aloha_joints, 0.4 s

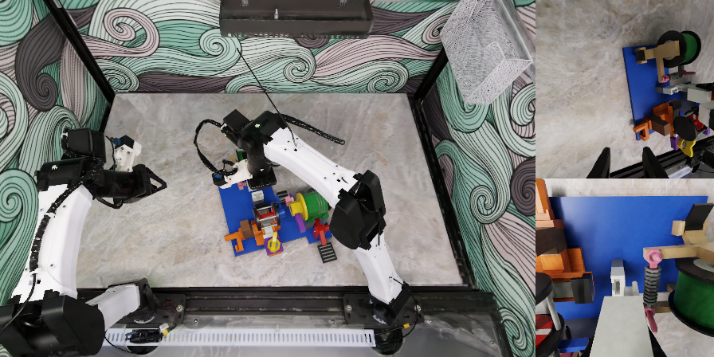R joints 47 128 123 -81 0 -59, 306 21 139, 5 5 -100, 96 27 7, 28. L joints 11 69 64 -66 31 -6, 255 262 209, 36 -45 -81, 8 -85 51, 29. Camera -90 0 890, 48 -1 -88, 0 -100 1
[0.191, 1.208, 1.115, -1.157, 0.538, -0.102, 0.30, 0.813, 2.233, 2.143, -1.419, -0.008, -1.038, 0.30]

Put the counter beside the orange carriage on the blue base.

[0.170, 1.203, 1.152, -1.110, 0.492, -0.060, 0.31, 0.807, 2.228, 2.116, -1.468, -0.036, -1.051, 0.00]
